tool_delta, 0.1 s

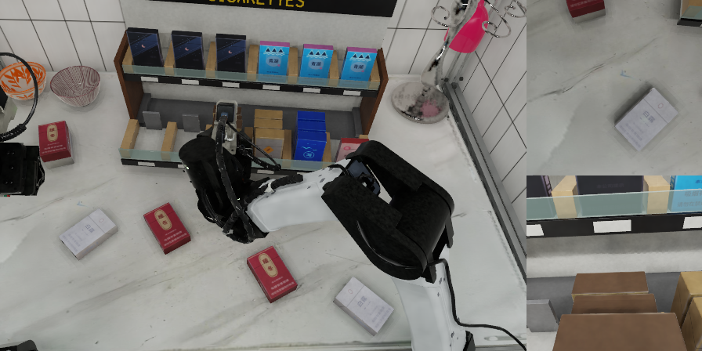R -39 603 543, 4 20 98, 100 4 -5, 49. L -343 523 373, -3 87 49, 100 1 5, 71. Camera 742, 4 80 59, 100 -5 0

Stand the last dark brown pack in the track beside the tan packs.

R482500507499498496489 L500500500500500500501
